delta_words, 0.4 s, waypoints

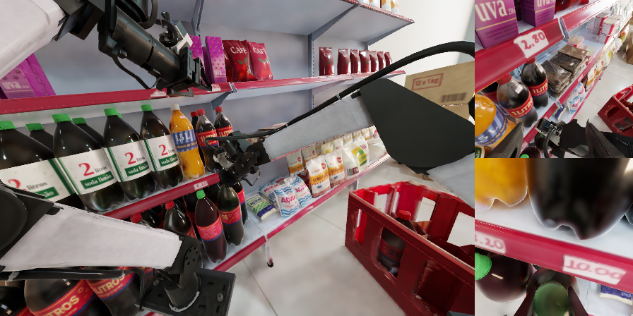R -96 243 484, -57 57 59, 72 0 69, 29. L -92 -85 407, 38 38 84, 91 0 -41, 60. Camera 590, -5 30 95, 98 18 0

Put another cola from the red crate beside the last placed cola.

R right 1 up 4 away 2 tipaway 0 close 29 L right 0 tipaway 0 close 1
